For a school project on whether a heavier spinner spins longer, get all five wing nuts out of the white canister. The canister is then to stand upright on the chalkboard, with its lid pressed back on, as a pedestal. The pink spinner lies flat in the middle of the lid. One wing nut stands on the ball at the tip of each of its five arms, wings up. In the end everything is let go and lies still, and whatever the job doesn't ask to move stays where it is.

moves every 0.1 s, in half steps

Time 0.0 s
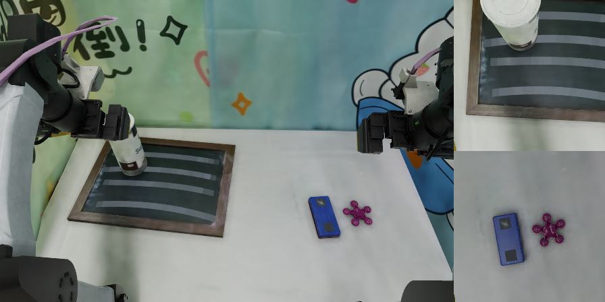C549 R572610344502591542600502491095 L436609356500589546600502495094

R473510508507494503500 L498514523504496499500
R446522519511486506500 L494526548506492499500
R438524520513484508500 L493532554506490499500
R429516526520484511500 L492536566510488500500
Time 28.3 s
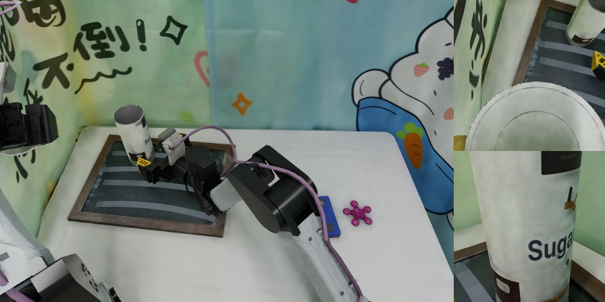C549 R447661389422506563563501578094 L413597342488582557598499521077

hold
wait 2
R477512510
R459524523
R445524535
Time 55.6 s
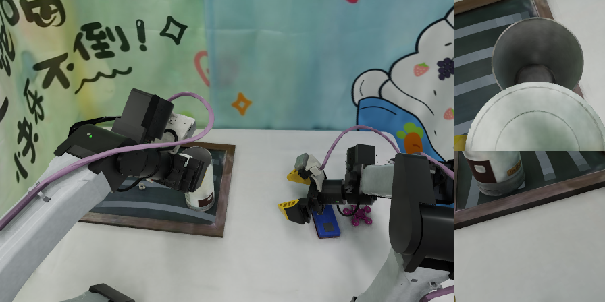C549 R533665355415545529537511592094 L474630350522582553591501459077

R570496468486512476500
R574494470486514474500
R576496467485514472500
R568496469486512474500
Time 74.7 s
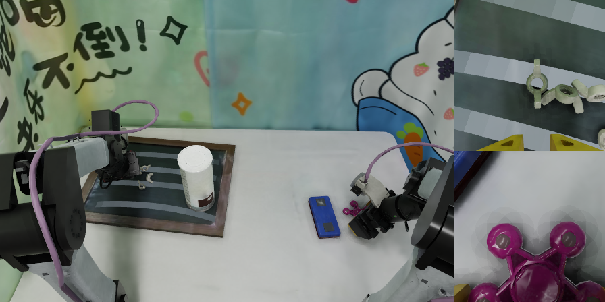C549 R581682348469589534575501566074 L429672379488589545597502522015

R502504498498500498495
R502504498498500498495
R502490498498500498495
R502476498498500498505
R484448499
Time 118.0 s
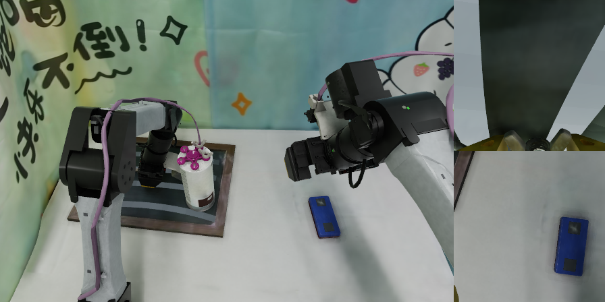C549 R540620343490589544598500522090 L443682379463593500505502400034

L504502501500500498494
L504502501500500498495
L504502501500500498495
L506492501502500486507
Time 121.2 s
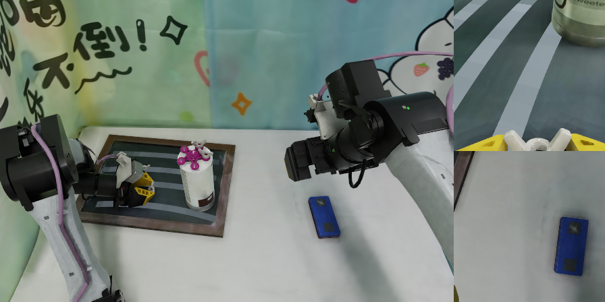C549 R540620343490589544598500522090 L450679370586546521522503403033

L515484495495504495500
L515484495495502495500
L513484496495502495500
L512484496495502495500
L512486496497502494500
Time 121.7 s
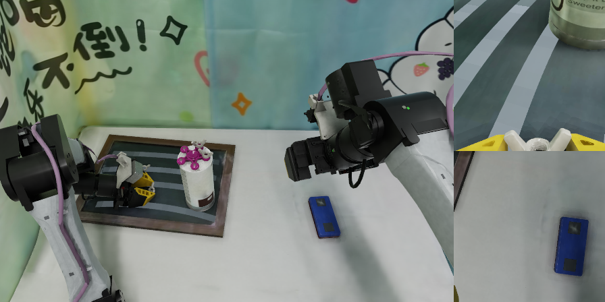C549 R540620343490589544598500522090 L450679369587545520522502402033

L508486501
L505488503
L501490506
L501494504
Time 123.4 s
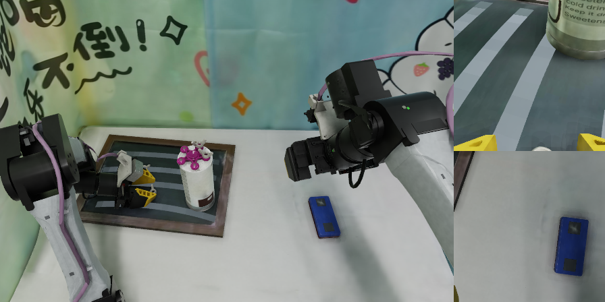C549 R540620343490589544598500522090 L451677369588544519521500402046

L499470496495486505500
L501468496491474508500
L500472500488464512500
L497486507484456513500
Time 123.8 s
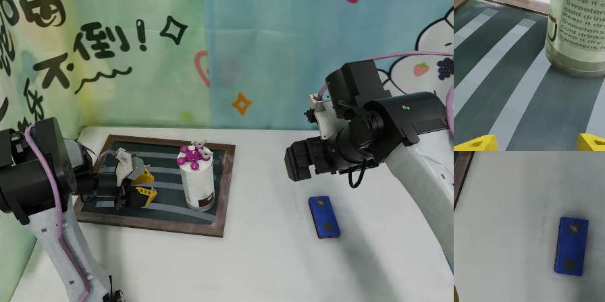C549 R540620343490589544598500522090 L452672367584546527532497405046

L494496513482454515500
L489504518481450517500
L483504521481448519500
L481504521481446521495
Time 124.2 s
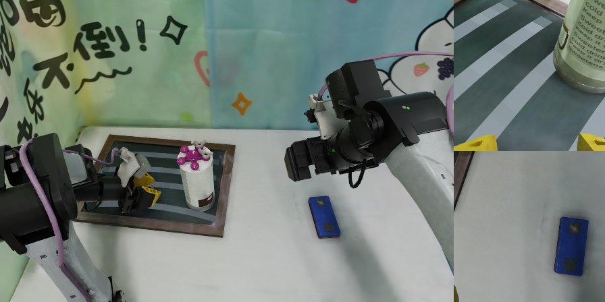C549 R540620343490589544598500522090 L454671365575554539551489415045

L479502522483444521495
L479502520483444521494
L477502518483442521494
L475502518483440521494
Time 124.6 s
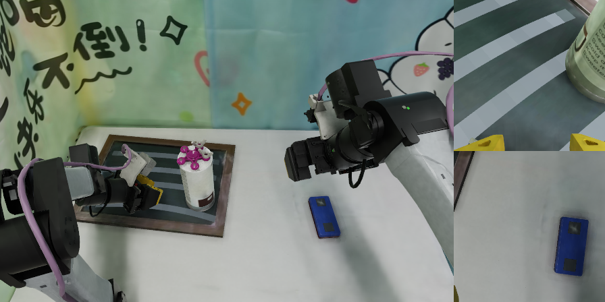C549 R540620343490589544598500522090 L455670364561563547569485430036

L472502517485440521494
L472502517485438521494
L470502515485438521494
L470502513487436520494
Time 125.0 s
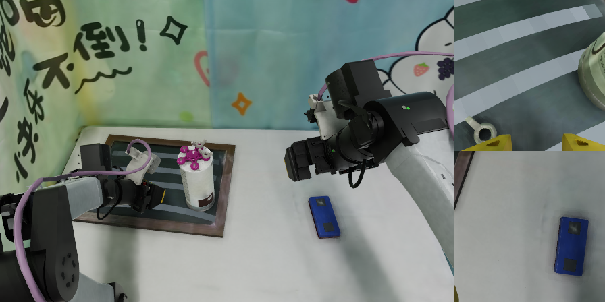C549 R540620343490589544598500522090 L455670363545573552584484448028

L467502511487436520494
L467502509487434520494
L465502510487434520500
L464502506487434520500
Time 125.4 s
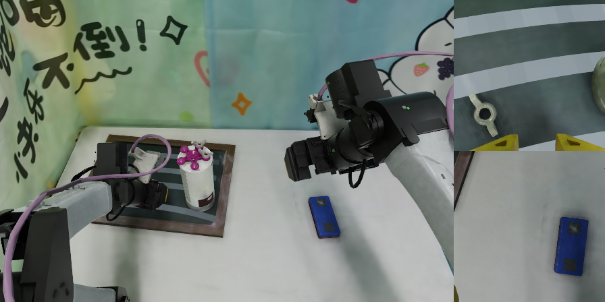C549 R540620343490589544598500522090 L455671362528581552595487470021

L462500504487432520500
L463496508489432522500
L463488512494432523500
L464482516496434523500
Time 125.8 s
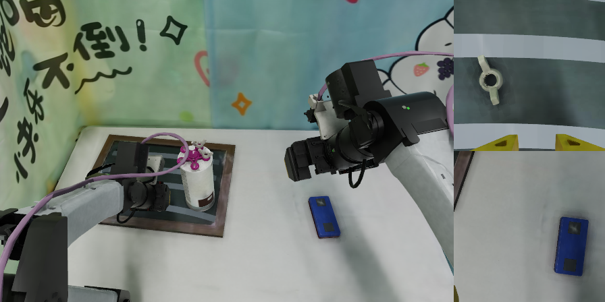C549 R540620343490589544598500522090 L455673359511587547599492492021

L464486514494434523500
L464490514497446519500
L466492516503460516500
L468490517508472513500
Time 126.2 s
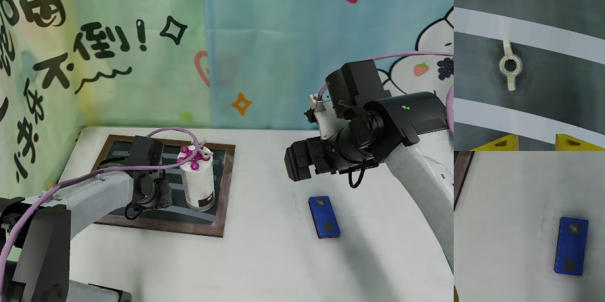C549 R540620343490589544598500522090 L453673358496591541599498514021

L473488521512482510500
L480486526513486508500
L482486525513488508500
L484486525511490508500
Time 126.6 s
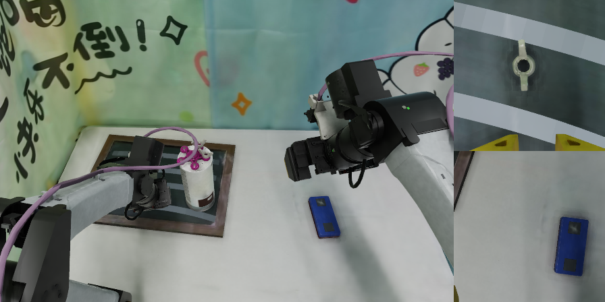C549 R540620343490589544598500522090 L452673358493591541598500518021

L487488520511494506500
L492490515507496505500
L496494511
L499496504
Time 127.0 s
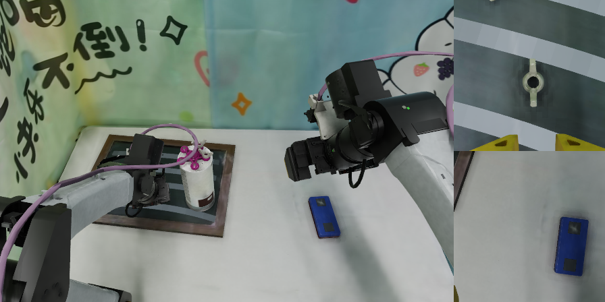C549 R540620343490589544598500522090 L450671361489589545598502521021

hold
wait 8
L499514504
L495526509500500498500
L494532513
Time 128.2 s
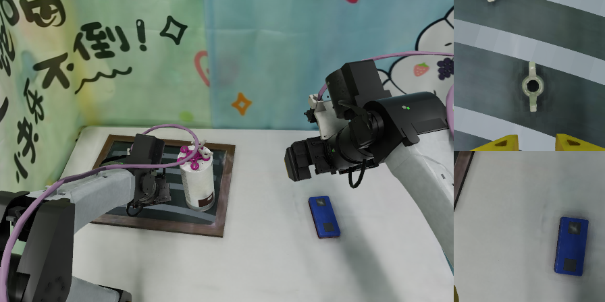C549 R540620343490589544598500522090 L450673362488589545598502521021

L494530513502498498500
L493524507
L493524505
L492526503
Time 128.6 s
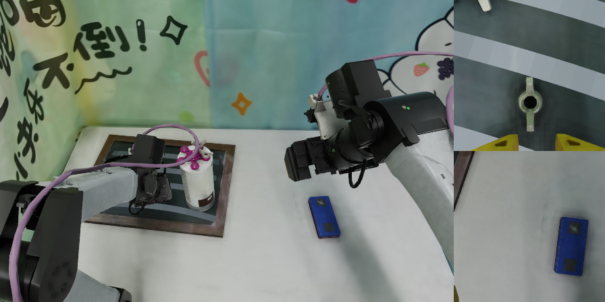C549 R540620343490589544598500522090 L450675364488588546598501522021

L492530501
L492530501
L494526499
L493520497
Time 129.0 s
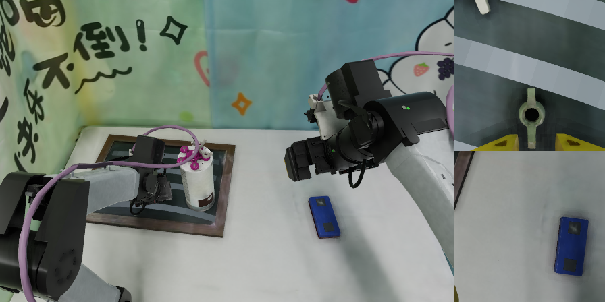C549 R540620343490589544598500522090 L449678366488588546597501523021

L495516495
L494516491
L494516491
L494516489
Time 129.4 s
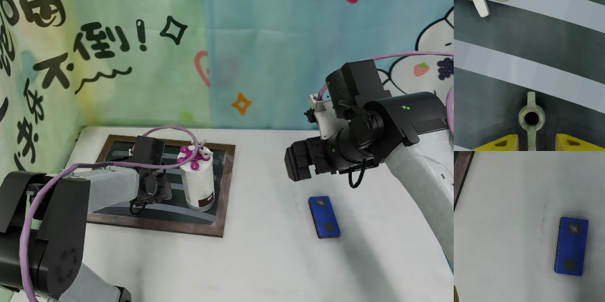C549 R540620343490589544598500522090 L449678366488588546597501523021

L496514490
L499508494
hold
hold
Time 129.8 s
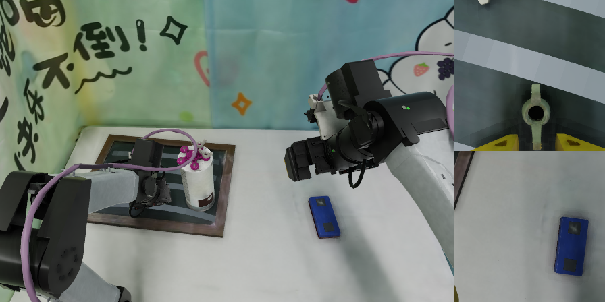C549 R540620343490589544598500522090 L449680365489589545598501522021

hold
hold
L500500500500500500495
L500500498500500500495
L500500500500500500494
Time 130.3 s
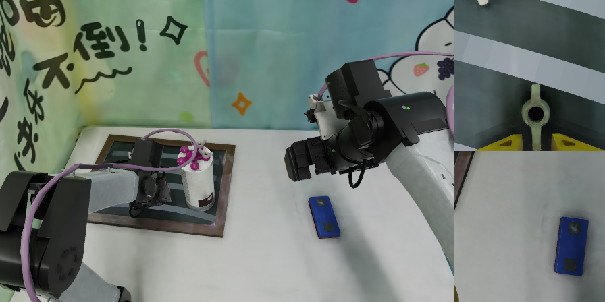C549 R540620343490589544598500522090 L449680365489589545598501522015

L500500500500500500494
L500498500500500500495
L500498500500500500495
L500498500500500500495
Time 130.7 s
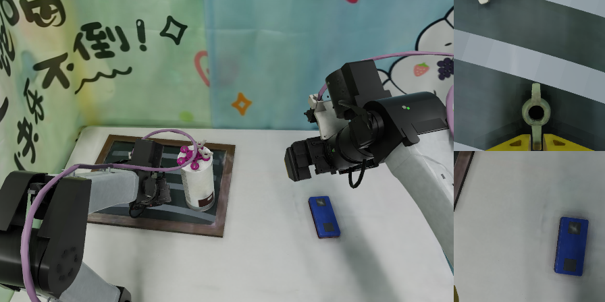C549 R540620343490589544598500522090 L449680365489589545598501522006

L498498500500500500495
hold
hold
hold
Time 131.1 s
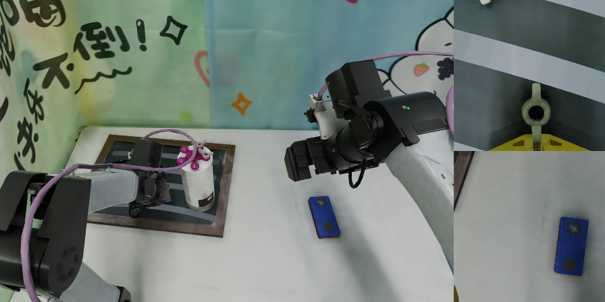C549 R540620343490589544598500522090 L448680365489589545598501522004

L502498500500500500507
L502466500500506500500
L502434500500514500500
L504396501500528500500
L507372507504540499500
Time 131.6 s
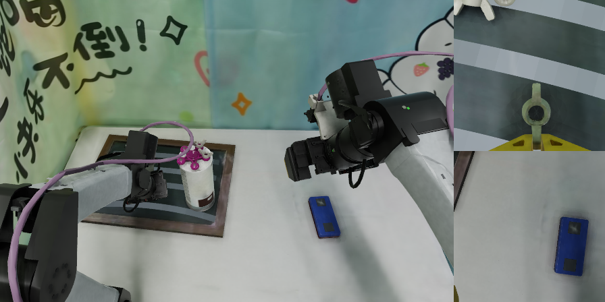C549 R540620343490589544598500522090 L448670365492588547599501515004

L514370498500548502500
L518380485494554503500
L525388478492556503500
L526388475492558501500
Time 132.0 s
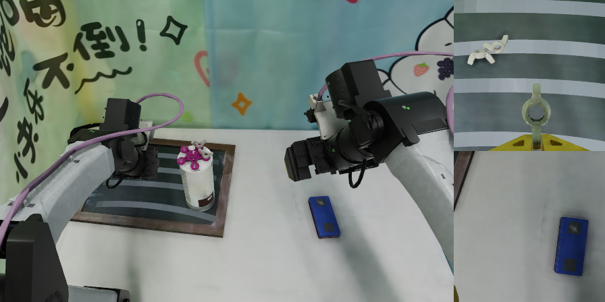C549 R540620343490589544598500522090 L450650367502587549600502492004

L534388472492558501500
L538384470494558501500
L551390465494558499500
L561400462492558499500
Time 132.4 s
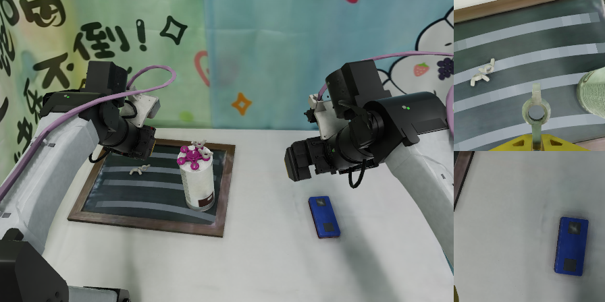C549 R540620343490589544598500522090 L455629365513586549594504466004

L559444464488550500500
L553484467488540500500
L544510469488530500500
L535512478492522499500
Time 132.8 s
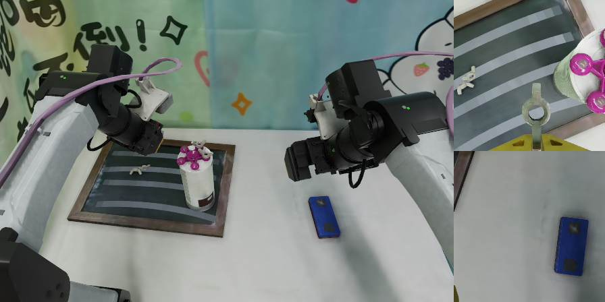C549 R540620343490589544598500522090 L461625362520588542586504450004

L532508487495518497500
L531508491497516496500
L531508491497516496500
L531510491497516496500
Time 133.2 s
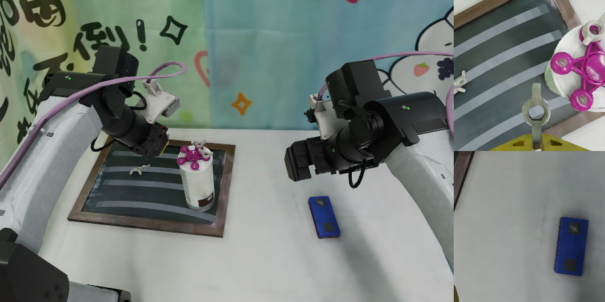C549 R540620343490589544598500522090 L464625360523589540583504444004

L525508494497512496500
L519506495497508496500
L516504497497506496500
L514506498497506496500
L514506498497506496500
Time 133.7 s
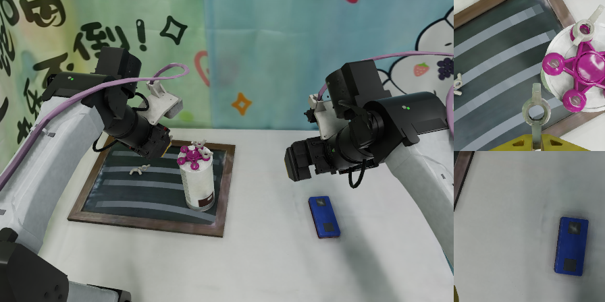C549 R540620343490589544598500522090 L465626360524589540582504443004

L514504498497506496500
L512504498
L508504499
L504502499
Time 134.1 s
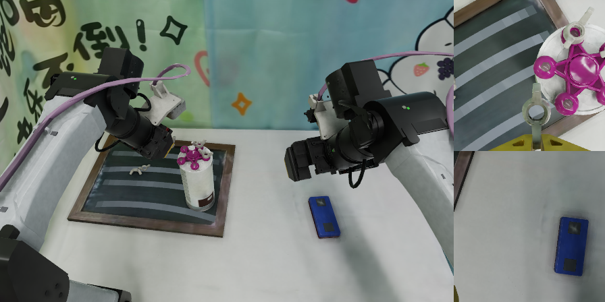C549 R540620343490589544598500522090 L466626360526589538580502441004

hold
hold
hold
L514502512
L526504520
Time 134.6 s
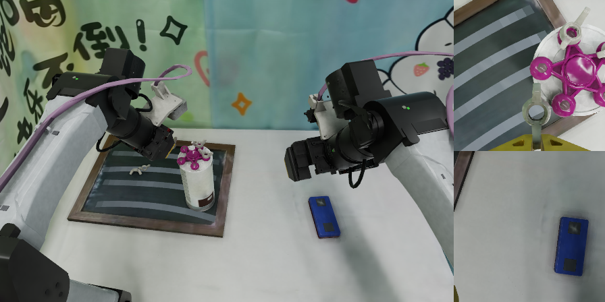C549 R540620343490589544598500522090 L467626360527589537580501440004

L526502524
L519500527506494501500
L508496527508492501500
L504496526510492500500
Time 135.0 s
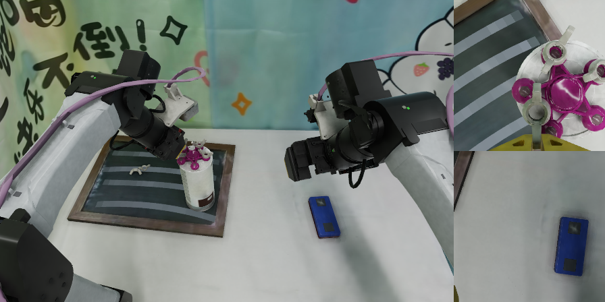C549 R540620343490589544598500522090 L472629361528589535578500438004

L502504524506492501500
L499508520505492503500
L499512516505492503500
L494514513505492503500
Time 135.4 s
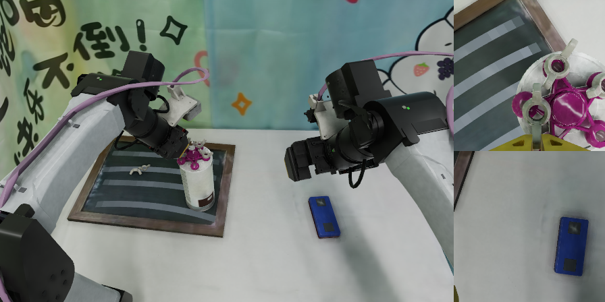C549 R540620343490589544598500522090 L474631363528589536578500438004

L494512511505492503500
L492504511505492503500
L492496511506492501500
L492494511506492501500
